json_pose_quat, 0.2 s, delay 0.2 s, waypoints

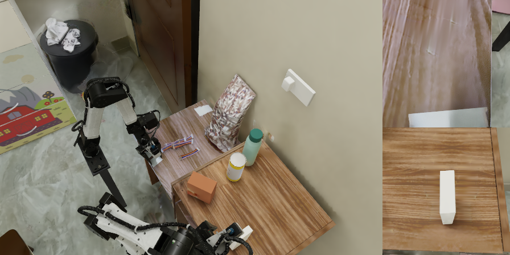R 220 -416 401, 71 3 -70, 4 -100 0, 94. L 237 114 15, 9 -66 -74, -99 -12 -1, 53. Camera 46 -520 1285, 28 46 -84, 85 -52 0
{"right": {"position": [0.220, -0.416, 0.401], "rotation": [0.009, -0.922, -0.016, -0.387], "gripper": 0.094}, "left": {"position": [0.237, 0.114, 0.015], "rotation": [0.233, 0.696, -0.622, 0.273], "gripper": 0.053}}

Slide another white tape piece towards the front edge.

{"right": {"rotation": [0.009, -0.924, -0.016, -0.381]}, "left": {"position": [0.227, 0.108, 0.019], "rotation": [0.254, 0.686, -0.623, 0.277], "gripper": 0.048}}
